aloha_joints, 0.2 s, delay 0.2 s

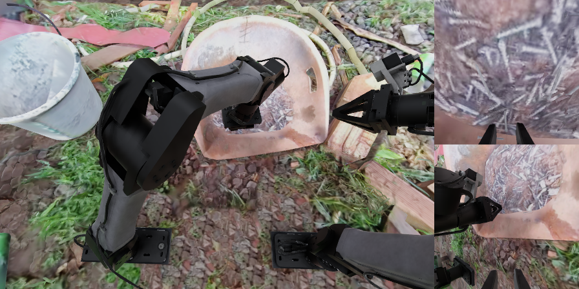R joints -31 90 71 -75 -46 -25, 284 -255 208, 33 65 -69, 0 -73 -69, 17. L joints -42 129 97 -56 -6 -53, 338 -43 34, 10 8 -99, 19 -98 -6, 20. Camera 55 4 598, 36 2 -93, 3 -100 -1
[-0.730, 2.258, 1.695, -0.973, -0.107, -0.924, 0.22, -0.545, 1.563, 1.240, -1.317, -0.797, -0.437, 0.19]

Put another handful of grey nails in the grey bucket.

[-0.726, 2.271, 1.716, -0.976, -0.130, -0.945, 0.23, -0.545, 1.563, 1.240, -1.317, -0.797, -0.437, 0.19]
